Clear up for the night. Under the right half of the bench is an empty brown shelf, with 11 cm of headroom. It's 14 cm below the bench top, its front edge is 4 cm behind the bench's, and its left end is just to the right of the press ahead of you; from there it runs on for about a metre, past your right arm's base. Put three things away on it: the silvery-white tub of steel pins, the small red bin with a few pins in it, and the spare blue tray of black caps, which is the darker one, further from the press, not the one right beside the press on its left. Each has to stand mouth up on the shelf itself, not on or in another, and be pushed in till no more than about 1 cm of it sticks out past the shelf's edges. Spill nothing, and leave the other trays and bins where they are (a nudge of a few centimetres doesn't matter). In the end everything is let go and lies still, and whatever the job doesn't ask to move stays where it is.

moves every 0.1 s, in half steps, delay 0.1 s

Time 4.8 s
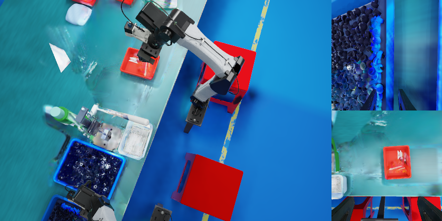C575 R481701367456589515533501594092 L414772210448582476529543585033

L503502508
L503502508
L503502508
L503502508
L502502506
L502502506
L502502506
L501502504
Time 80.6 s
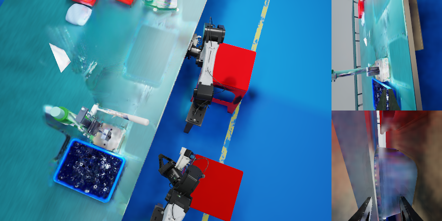C575 R515801430407510537509599495041 L495746269449546572544586476005

hold
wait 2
R505494502
R508488504502500499500
R523476504506500500508
R537464503510500498508
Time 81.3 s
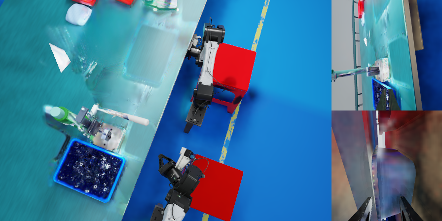C575 R515801430408511537509599494043 L495746269449546572544586476005

R554460497512500498506
R574456492516500498500
R577454500526500495500
R569452507536498489500
R557450511541496483500
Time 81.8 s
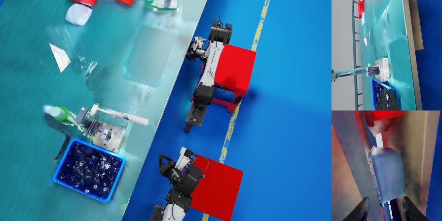C575 R523801427408514536507598481050 L495746269449546572544586476005

R553450517545498477500
R557452515548498474500
R562462511538500471500
R547480495530500476500
R532496482522498479500
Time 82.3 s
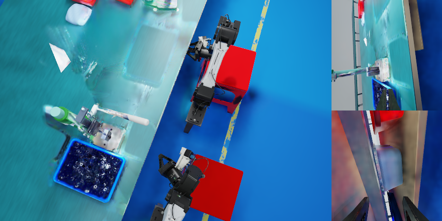C575 R529799425408520534515597483050 L495746269449546572544586476005

R520496486517498487500
R520490497516500490500
R521486505515502494500
R522484507510504498500
R520482508508504499500
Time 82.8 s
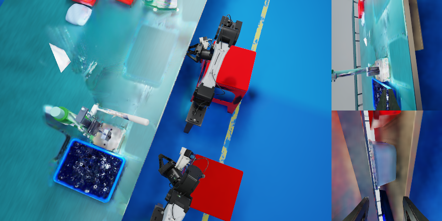C575 R530800422409525533523597489050 L495746269449546572544586476005

R520482508506506500500
R518482508506504500500
R510482505
R505484507
R502490506
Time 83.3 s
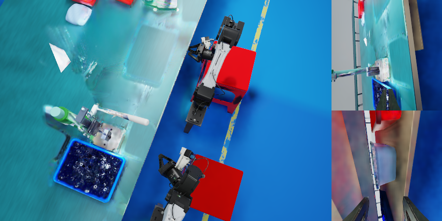C575 R533799423410525535523597490050 L495746269449546572544586476005

R499494503
hold
hold
hold
hold
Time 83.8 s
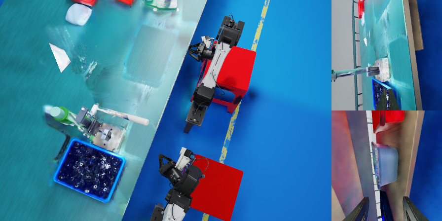C575 R533798423410525535523597491050 L495746269449546572544586476005

hold
hold
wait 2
L500500500500500500540
L500500500500500500540
L500500500500500500533
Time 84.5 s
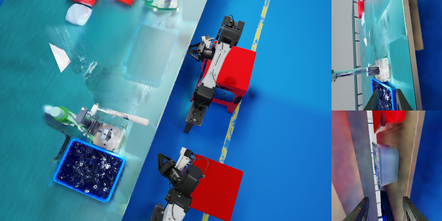C575 R533798423410524535522597491050 L495746269449546572544586476036

L500500500500500500515
L500500500500500500507
hold
hold
hold
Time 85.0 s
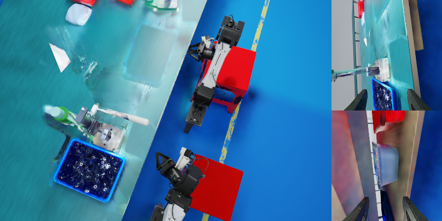C575 R533798423410524535522597491050 L495746269449546572544586476059

hold
hold
hold
hold
hold
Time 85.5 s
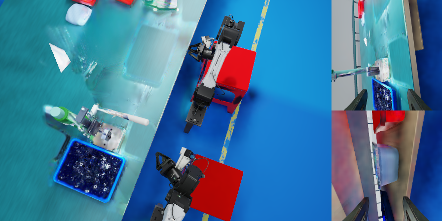C575 R533798423410524535522597491050 L495746269449546572544586476059

hold
hold
hold
hold
hold
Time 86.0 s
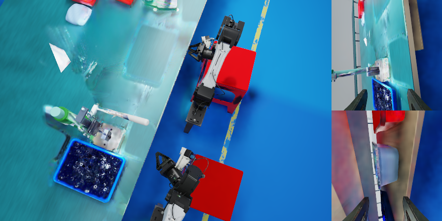C575 R533798423410524535522597491050 L495746269449546572544586476059

done
